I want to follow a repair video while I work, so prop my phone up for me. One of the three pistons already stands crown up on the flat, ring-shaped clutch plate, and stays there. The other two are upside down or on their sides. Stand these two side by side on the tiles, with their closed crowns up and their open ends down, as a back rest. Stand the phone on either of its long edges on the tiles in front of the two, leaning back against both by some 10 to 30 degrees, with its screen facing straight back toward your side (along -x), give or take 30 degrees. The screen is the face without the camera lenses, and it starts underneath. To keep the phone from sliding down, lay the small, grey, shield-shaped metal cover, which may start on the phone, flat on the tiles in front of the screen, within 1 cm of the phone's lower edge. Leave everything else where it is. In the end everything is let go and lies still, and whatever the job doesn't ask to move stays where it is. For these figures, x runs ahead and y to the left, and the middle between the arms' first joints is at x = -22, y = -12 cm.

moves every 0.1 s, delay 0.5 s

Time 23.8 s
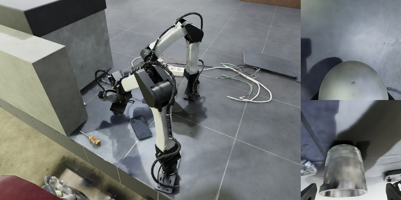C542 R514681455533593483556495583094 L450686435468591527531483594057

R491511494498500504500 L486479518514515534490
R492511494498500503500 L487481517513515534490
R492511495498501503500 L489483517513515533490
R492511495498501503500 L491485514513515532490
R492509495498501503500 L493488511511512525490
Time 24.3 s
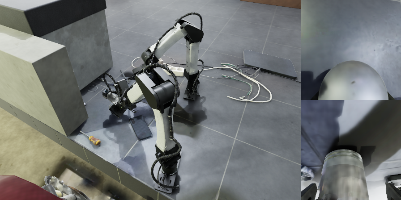C542 R515685454533593483556496582094 L447686439451575544554486583057

R492508495498500503500 L495490508508508518490
R492507495497500503500 L497493506506505512490
R492506495497500503500 L499495505505503509490
R493506495498500503500 L500498503505503508490
R492506496498500503500 L501501502504502507490
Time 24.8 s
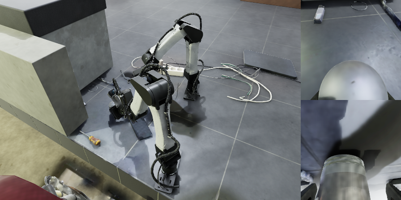C542 R515687454533593483556495582094 L445687442440552560570499571057

R493506496498500503500 L501501500504502506490
R494505497498500503500 L502500499502502504490
R495503497 L502500498501502503490
R496501498 L503501498501501503490
R496501498 L503501498
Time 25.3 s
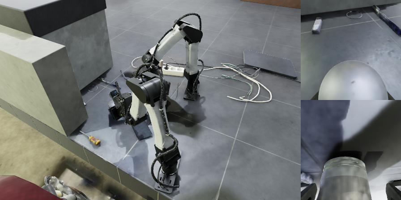C542 R515688454532593482556496582094 L444687444438544565574503568057

R497500499 L503501498
R498500499 L502500498
hold
hold
hold
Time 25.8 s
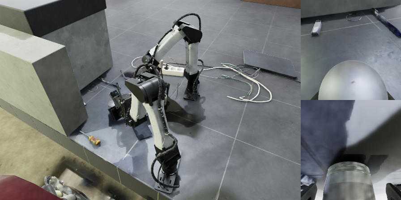C542 R513689453531593481557498582094 L443687444438541567574503567057

hold
hold
R500500500500500500460 L501500501500500500538
R500500500500500500460 L501500501500500500538
R500500500500500500460 L500500500500500500531
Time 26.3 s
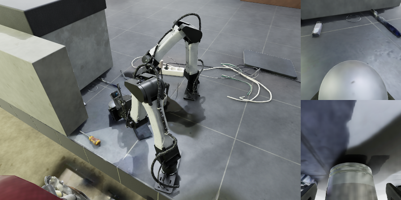C542 R513689453530594481557499582094 L444687444437539567574504567057

R500500500500500500460 L498496502
R500500500500500500460 L498495502
R500500500500500500460 L498495503
L498495502
R500490500 L499493501
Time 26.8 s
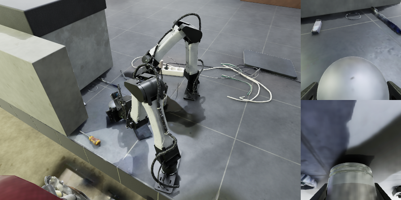C542 R513689453530594481557499582058 L444688443438540567575505566093

R500481500 L500491500
R498474501505500507490 L502489498
R498467501509500513490 L503487497
R495464504513500519490 L504483495
R490465507516502522490 L504480494
R483472512518504522490 L505479493501500500500
R477478513519505523490 L506479493500501500500
R472481514519504525490 L508480491498502499500
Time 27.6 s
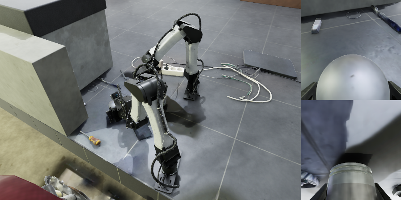C542 R512688452527594482556500583058 L445689443438541567575505566093

R467481513518504528490 L509482489496503498500
R462481511516504531490 L511484487494505497500
R458482510516503533490 L511486485493506496500
R458484510516503533490 L509489481491506495500
R459486511516503533490 L509493479491505495500
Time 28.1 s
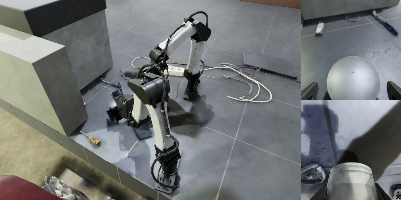C542 R510681452507600499554497584058 L446683441438541567575505566093

R460487511516504533490 L509496478490506494500
R459487511516504534490 L509497478491506494500
R458488510516503534490 L507497477491506495500
R458489510517503534490 L506495478492507495500
R458490509517503534490 L506495480492507496500
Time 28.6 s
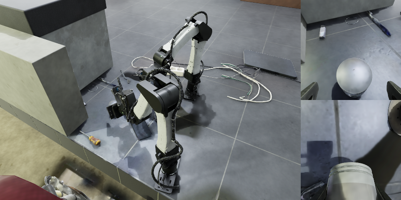C542 R501680454481597518553495584058 L448676437441546567577507563093

R459489508517503535490 L505493483493507496500
R461490506517503536490 L504490487495507497500
R463491506517503537490 L501487489497507498500
R468492504517502537490 L500484491498506499500
R472490503515502536490 L500484493498506500500
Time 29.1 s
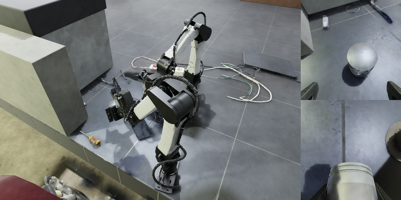C542 R492682457456583534553494584058 L450675427447556563580510559093

R477486501511502530490 L501484497500505500500
R484489501507503522490 L500484498501504501500
R488492501504502516490 L499484500502503501500
R492494501504502512490 L498483501502503501500
R494497501504502510490 L497482501502503502500
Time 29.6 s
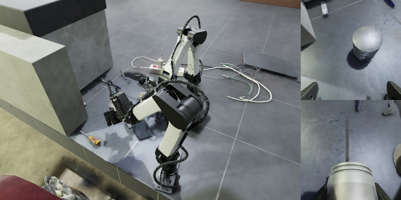C542 R484687460434559547554493584058 L451676421453565560584510554093

R495499501504501508490 L497481501503502502500
R497502501503501507490 L497481501503502502500
R498503501502501505490 L497481502503502502500
R499503501502500503490 L496481503503502502500
R500502501 L496482504504502503500
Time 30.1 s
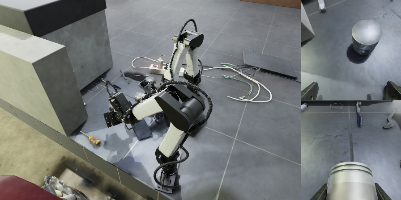C542 R479688460425542551556497583058 L452677418456568559585510551093

R500502501 L496482504504502503500
R500502501 L496482504504501503500
R500502501 L497484503504501503500
R500502501 L498489502503501502500
R501502501 L500497501
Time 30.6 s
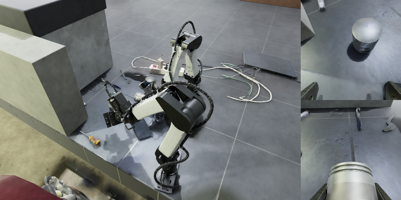C542 R478688460423537553557500582058 L452677418457569558586510550093

R501502501
R501502501
R501502501
R501502501
R501502501
